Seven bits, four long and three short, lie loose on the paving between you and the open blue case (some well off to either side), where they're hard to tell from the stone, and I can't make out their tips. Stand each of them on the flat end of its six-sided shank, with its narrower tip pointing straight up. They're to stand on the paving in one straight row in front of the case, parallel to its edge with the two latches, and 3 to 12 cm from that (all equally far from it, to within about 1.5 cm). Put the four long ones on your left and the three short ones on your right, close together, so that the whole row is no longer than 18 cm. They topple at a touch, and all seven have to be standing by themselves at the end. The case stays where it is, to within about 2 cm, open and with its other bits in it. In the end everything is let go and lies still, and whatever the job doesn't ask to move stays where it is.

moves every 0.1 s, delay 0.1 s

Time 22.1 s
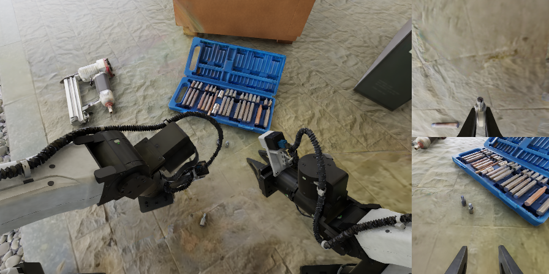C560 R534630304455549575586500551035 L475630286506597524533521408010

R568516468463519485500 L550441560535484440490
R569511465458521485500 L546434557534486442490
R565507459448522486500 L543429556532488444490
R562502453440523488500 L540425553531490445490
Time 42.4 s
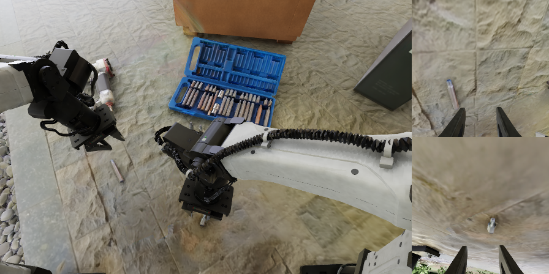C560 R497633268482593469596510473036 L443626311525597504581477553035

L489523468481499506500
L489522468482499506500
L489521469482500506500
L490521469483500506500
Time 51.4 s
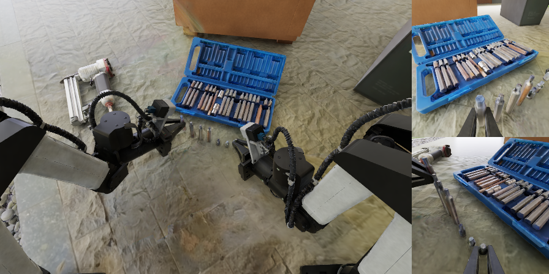C560 R521634317448531579583499555010 L485627329573526563565502424011

R504529494492500495491 L498530496492500503490
R504529494493500495491 L497534495491500504490
R504528494493500495491 L497535495491500504490
R504526494493500496491 L497532495492500504490
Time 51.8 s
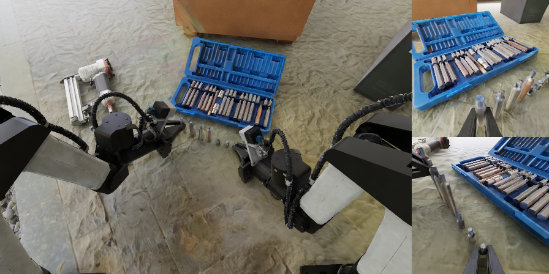C560 R522639316449536578583499555010 L485630329573529562565501424011

R504522495494500496491 L497529495492500503490
R503517496495500497514 L498522496494500503514
R502513497496500498512 L498515498496500502511
R502511497496500498509 L498513498496500502509
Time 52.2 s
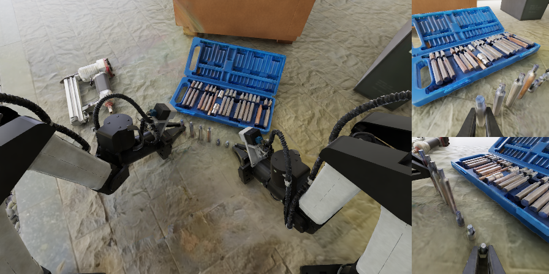C560 R522639316449536578583499555016 L485631328572530562565501424017

R502510497497500498500 L498512498497500502500
R503508495497500498500 L496510497497500502500
R505506493497500498500 L494509495497500502500
R510499485497500498500 L486501488496499502500
R516491476497500498500 L480493480497500501500
R524489476493502496500 L473482476500498500500
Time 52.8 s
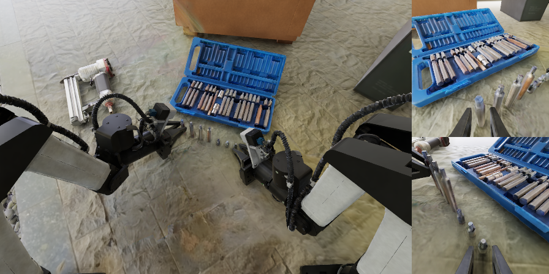C560 R523638314449536578583499555021 L484629328572528563565502424021

R530493479490505494500 L471479476501498500500
R540504486482509490529 L477481477504497499528
R550519487474512486529 L482482480506497498528
R555521489471514485516 L488503482499498500515
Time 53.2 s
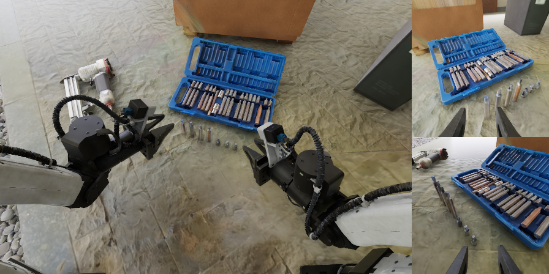C560 R531625311453534581586499550041 L477616323570519568569506428042

R553515491470515487500 L489519485493498503500
R549503492471514489500 L492522490491499503500
R547495493471514491500 L493522492491499503500
R541490496474512493500 L493523493491499503500
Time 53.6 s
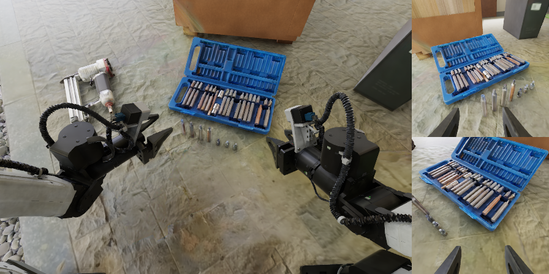C560 R547618314471549582594499534049 L476613320571517569569507428049

R534488499476511495500 L493524493491499503500
R522498497482507497500 L493524493491499503500
R511507496487503498500 L493524493491499503500
R505519492489501499500 L495521494492499503500
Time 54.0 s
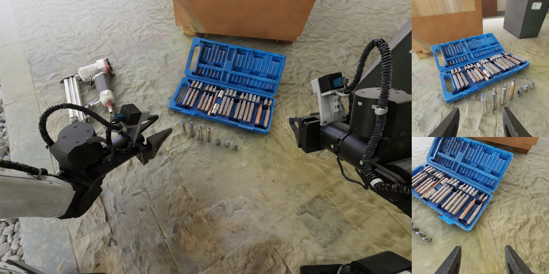C560 R558608318483559579597499522049 L475615319570518569569507428049

R502518493490500499500 L497515496494500502500
R501514496492500500500 L499509498497500501500
R500513496493500500500 L499506499
R500512497494500500500 L500504500
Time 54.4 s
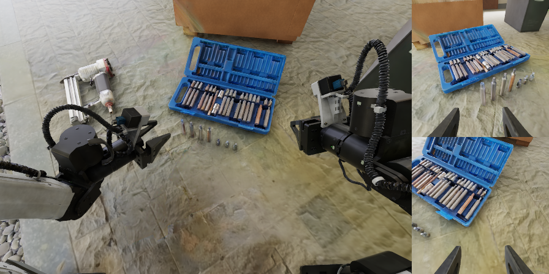C560 R558609317484562577598498522049 L474618318569523568569504428049

R500511497494500500500 L500503500
R500509498495500500500 L500502501
R500505499497500501500
hold
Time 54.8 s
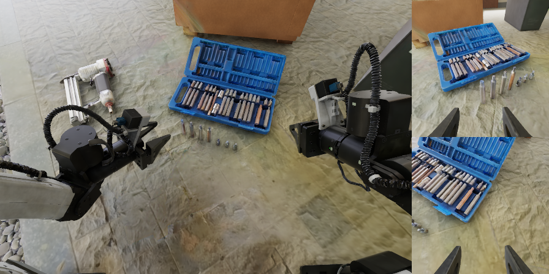C560 R559612316485566574598498522049 L474619318569524568569504428049

R498498501
R498497501 L500498501
R499498501 L500498501
L500497501
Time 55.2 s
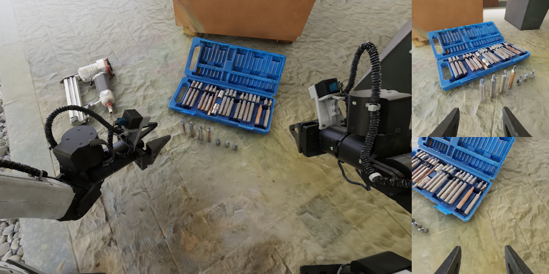C560 R559612316484566574598499522049 L474620318569525568570503428049

L501497501
L501496501
L501497501
L501498500
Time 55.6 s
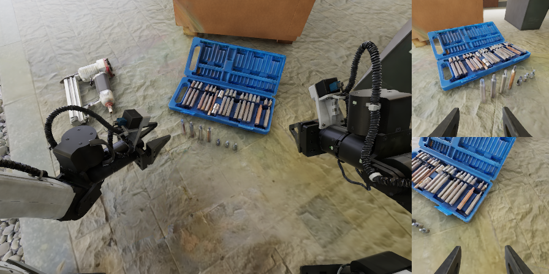C560 R558612316484566574598500522049 L474620318569524568570504428049

L501498500
hold
hold
hold
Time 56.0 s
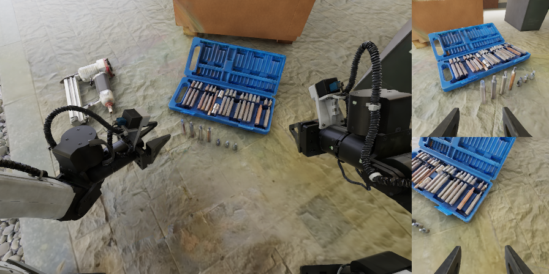C560 R558612316484566574598500522049 L474619318569523568570504428049

hold
hold
hold
hold
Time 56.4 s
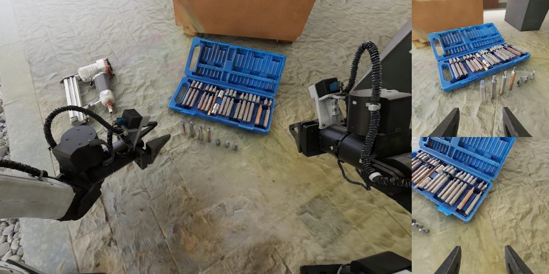C560 R558612316484566574598500522049 L474619318569523568570504428049

hold
hold
hold
hold
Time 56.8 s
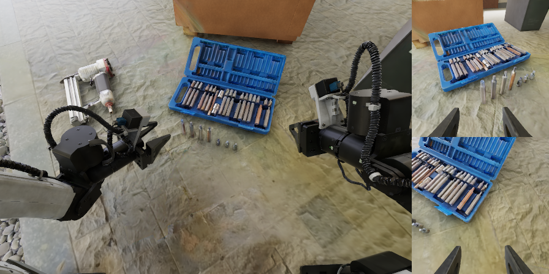C560 R558612316484566574598500522049 L474619318569523568570504428049

hold
hold
hold
hold
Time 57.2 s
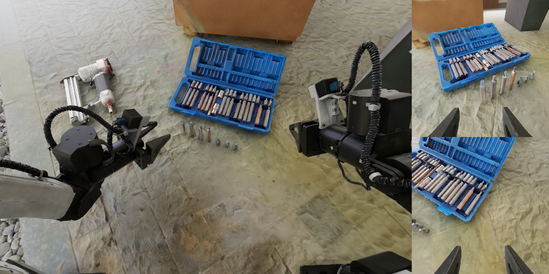C560 R558612316484566574598500522049 L474619318569523568570504428049

done
